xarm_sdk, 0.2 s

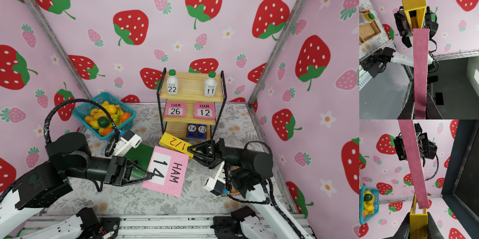R 159 -91 386, 2 97 24, -6 -23 97, 17. L 83 25 393, -11 -98 -16, -24 -13 96, 12. Camera -52 -59 791, 63 0 -77, -1 -100 0
right.set_servo_cartesian([159.1, -90.8, 385.5, 76.4, 3.3, 178.0])
right.set_gripper_position(159)
left.set_servo_cartesian([83.0, 24.6, 393.2, 99.4, -13.1, -8.4])
left.set_gripper_position(113)

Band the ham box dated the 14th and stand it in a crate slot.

right.set_servo_cartesian([160.8, -90.8, 386.3, 76.2, 3.0, 177.8])
right.set_gripper_position(0)
left.set_servo_cartesian([76.2, 27.4, 385.2, 99.4, -13.7, -9.2])
left.set_gripper_position(0)
